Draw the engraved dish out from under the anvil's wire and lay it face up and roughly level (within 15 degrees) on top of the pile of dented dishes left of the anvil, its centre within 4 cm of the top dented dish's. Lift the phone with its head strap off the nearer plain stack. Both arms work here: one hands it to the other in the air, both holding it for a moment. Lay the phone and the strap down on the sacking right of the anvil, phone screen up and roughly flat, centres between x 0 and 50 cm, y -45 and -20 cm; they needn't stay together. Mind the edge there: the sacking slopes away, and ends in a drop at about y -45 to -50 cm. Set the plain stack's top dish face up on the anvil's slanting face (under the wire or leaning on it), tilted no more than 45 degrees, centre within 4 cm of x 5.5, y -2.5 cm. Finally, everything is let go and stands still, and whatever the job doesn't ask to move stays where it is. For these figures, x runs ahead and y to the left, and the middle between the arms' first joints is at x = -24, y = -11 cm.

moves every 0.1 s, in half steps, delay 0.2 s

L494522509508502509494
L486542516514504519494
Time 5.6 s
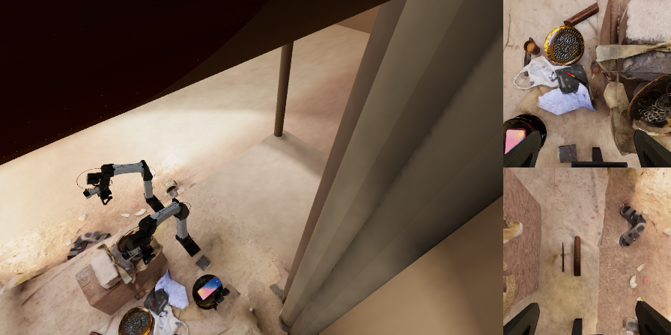C548 R244841481463587467431499573092 L342843382468589467428500570092

L474572534524508539485
L465582554529512555488
L463590578536516567482
L460586588538518575487
L462572591534518575484
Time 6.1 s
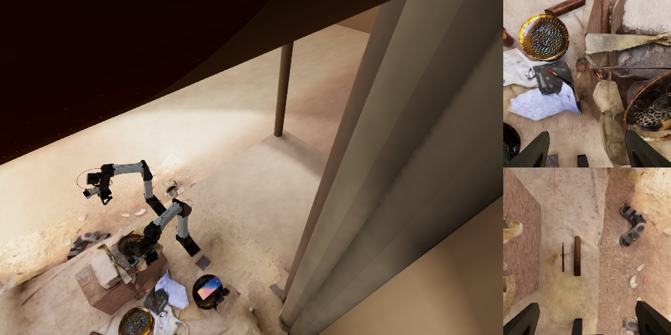C548 R244841481463587467431499573092 L340860386454586478430480569072

L463556590530518576490
L469526573520516563492
L476506557513514548500
L481484530504512533500
L487478517500508523500
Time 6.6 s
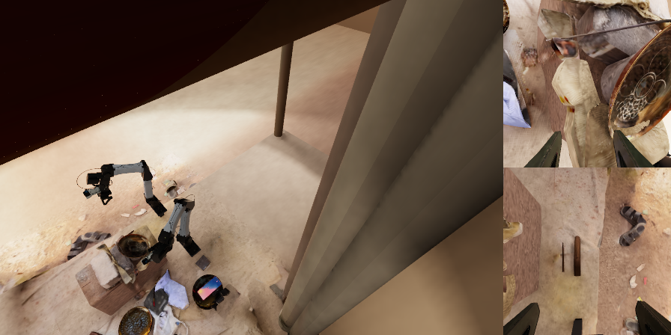C548 R244841481463587467431499573092 L337879401424565497448442562051

L490478506496506516500
L491482505494506513500
L493484504494506509500
L495486503494504509500
L496488500494504506500
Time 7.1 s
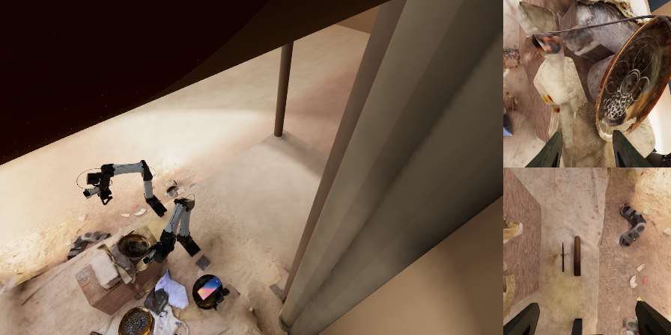C548 R244841481463587467431499573092 L335878403418557501455435562051

L497492499496502505500
hold
hold
hold
hold
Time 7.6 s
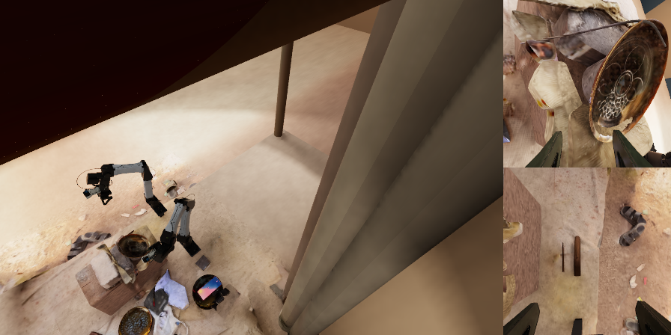C548 R244841481463587467431499573092 L335877404416554501459435564051

L483508499498500497500
L466516497497500495500
L460524503503498493492
L465532505511492491492
L473534502513490490494
L478532502513490490500
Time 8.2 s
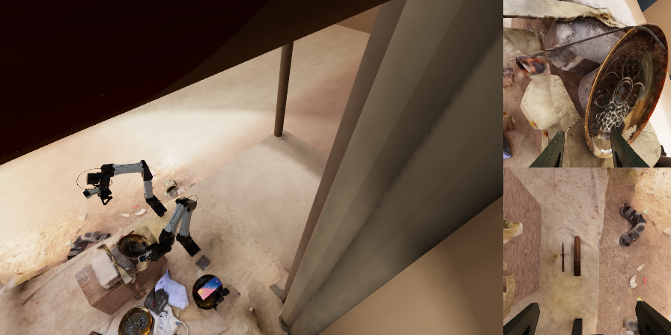C548 R244841481463587467431499573092 L329877403415553500462440570045

L488526500511490491484
L496522498511492491485
L499518498509494492493
L499514498508496493500
L499512498506496494500
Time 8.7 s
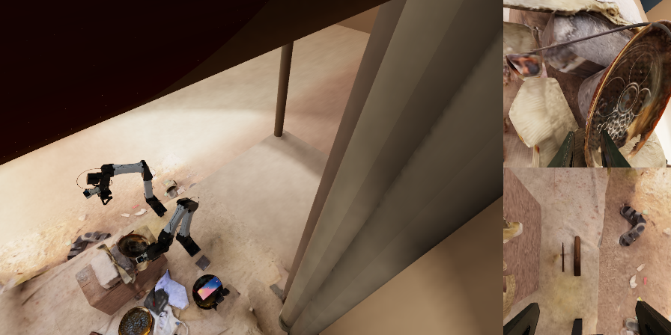C548 R244841481463587467431499573092 L325880403416554499460438567027

L500510500504496495500
L500508500502496496473
L500506500502498496473
L500504500501498497492
L502506499
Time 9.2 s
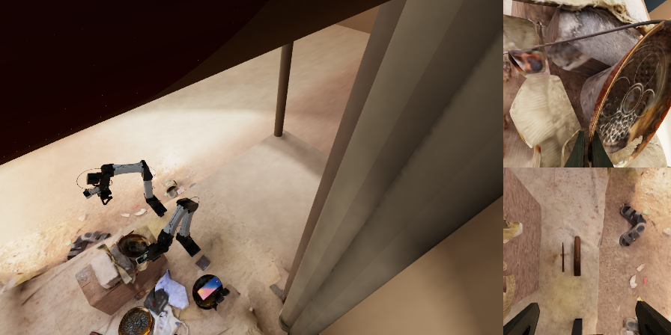C548 R244841481463587467431499573092 L325881403417555499458437565006

L503506498
L503504498
L502496496499502498497
L503486493500502500497
L502474492
L499462491
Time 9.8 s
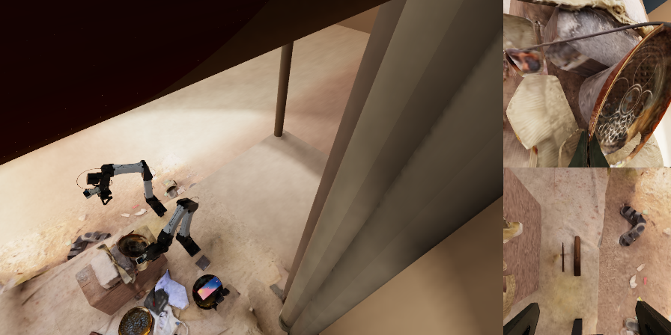C548 R244841481463587467431499573092 L325881403417555500458436564004

L498458492500502500497
L495454491503502498497
L493458492
L493464492501502506497
L492468495501500509497
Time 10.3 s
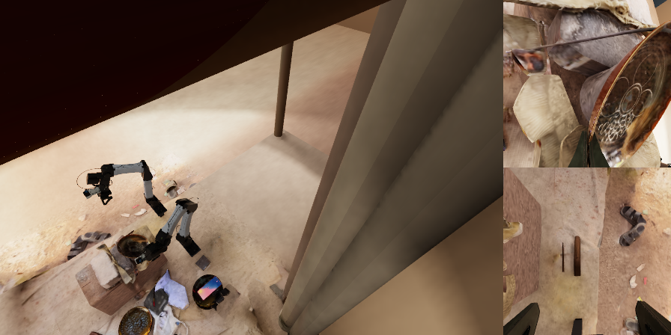C548 R244841481463587467431499573092 L326879402420560501454438564004

L491468494501500509497
L492468495501500509497
L492468495501500509497
L492468495501500509497
L492472498501502509497
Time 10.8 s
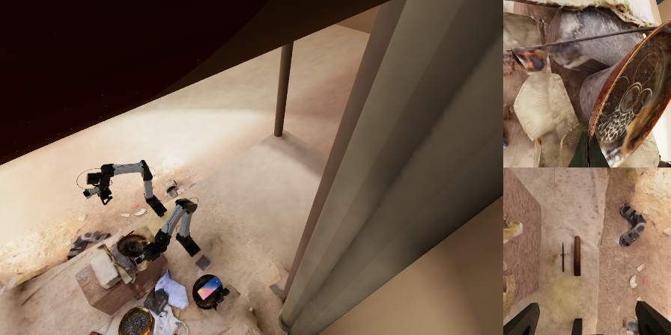C548 R244841481463587467431499573092 L326879402421561502453438564004

L493480500501502509497
L494488501501502506497
L497494502
L497496499
hold
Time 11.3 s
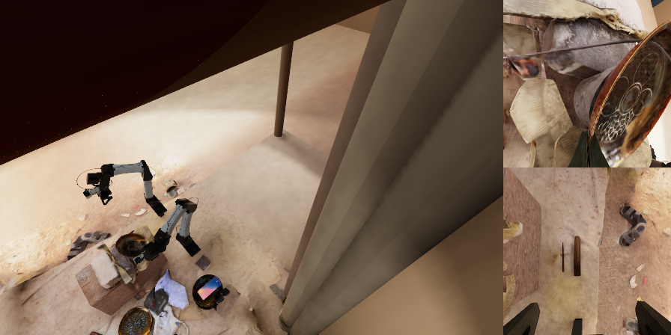C548 R244841481463587467431499573092 L325876402419559502455437563004

hold
hold
hold
hold
L510496508509500492497
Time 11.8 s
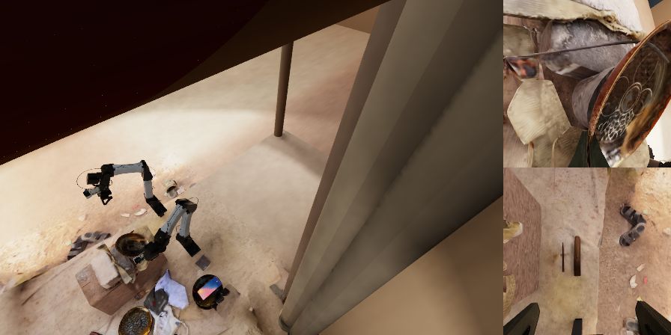C548 R244841481463587467431499573092 L325875402419558503456436563004

L521492515518498484497
L523496519523500477497
L521504515522502475497
L518514515521504473497
L521524515520504471497
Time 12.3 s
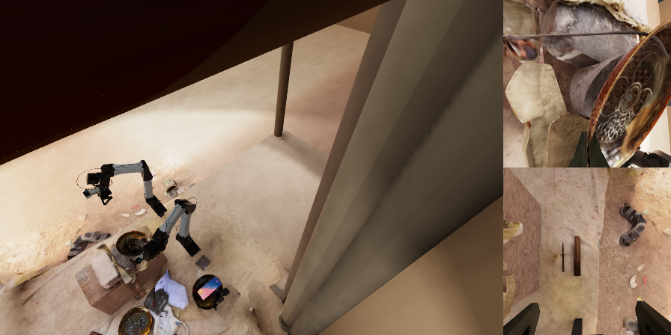C548 R244841481463587467431499573092 L327873405424564510450432554004

L523526519513504476497
L525524522507504481497
L536518532503504486497
L544514541503504489497
L558486523496502493497
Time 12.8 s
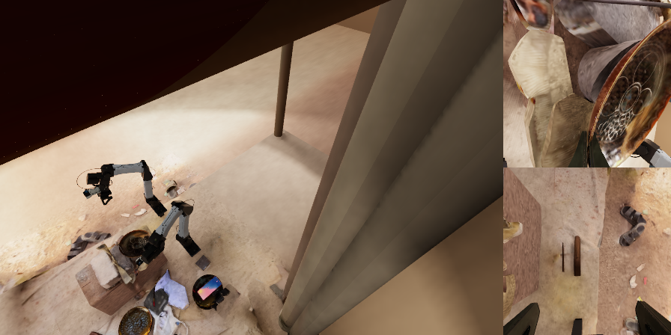C548 R244841481463587467431499573092 L331876408434572520440433544004

L569466502491500494497
L581464456486488499497
L587468419479480504497
L602490406484470505497
L607502407490468506497
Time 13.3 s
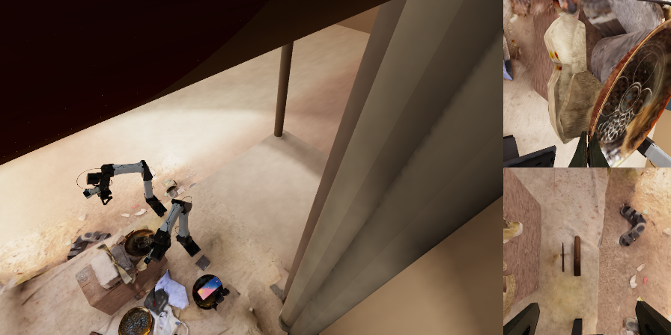C548 R244841481463587467431499573092 L344870405434574512434435537004

L598512399497466507497
L585518393503466505497
L555532382515466505497
L535544373524464504497
L507562376533462504497
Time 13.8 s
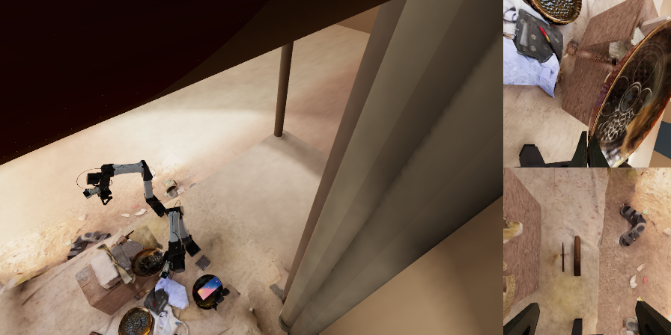C548 R244841481463587467431499573092 L367871380433573489426435518004

L489576382538462501497
L460586396537464499497
L444594403536466497497
L427600418535466495497
L417604424532466495497
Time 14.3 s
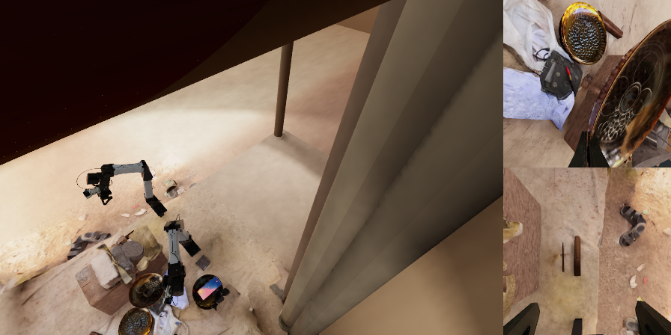C548 R244841481463587467431499573092 L368885350436575481425434496004

L411610437528466492497
L408616446527466491497
L422632461528468488497
L434646468527470483497
L454640479525474483497
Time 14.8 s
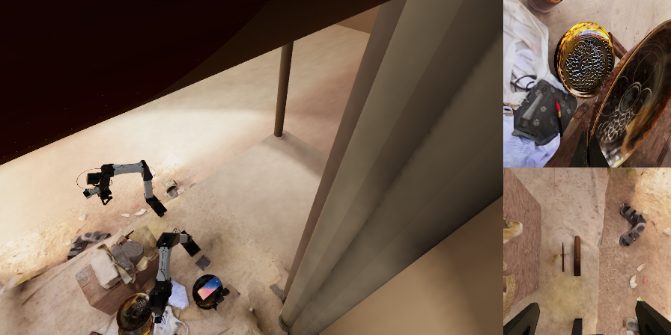C548 R244841481463587467431499573092 L349906331440577478426437478004

L469626484519478481497
L486600492512484486497
L494580494508488486497
L498566501505494490497
L499560505504496491497
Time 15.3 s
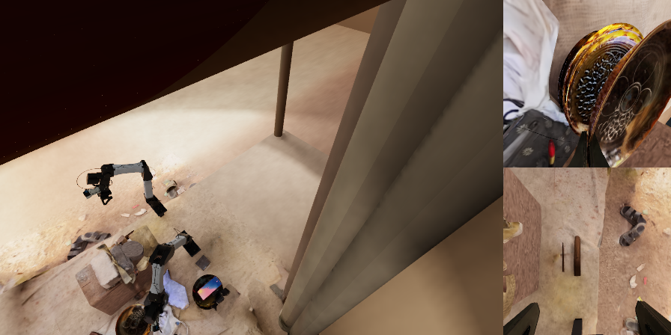C548 R244841481463587467431499573092 L340931326447583480426444463004

L498542508502500492497
L498528513504500491497
L498520513504500491497
L497518511502500492497
L497518511502500492497
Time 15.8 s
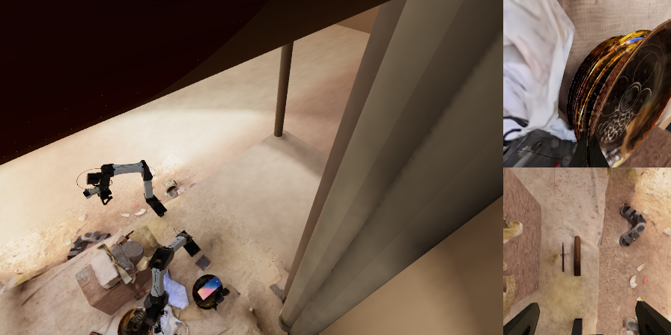C548 R244841481463587467431499573092 L341937325449584480426445461004

L498518513502500492497
L496514512503502493514
L494510509504500495514
L497508507504500495511
L500508504
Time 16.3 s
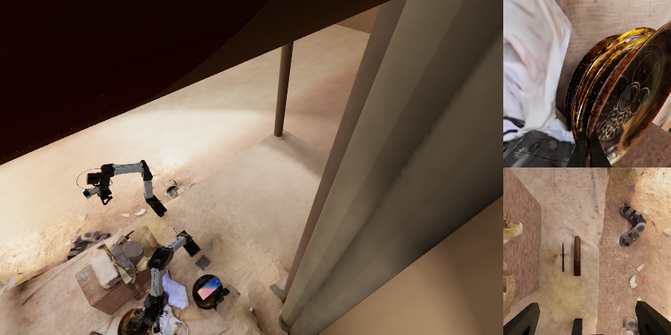C548 R244841481463587467431499573092 L339938325450584480425446461011

L501508506
L501510506
L501510506
L501510506
L501508506
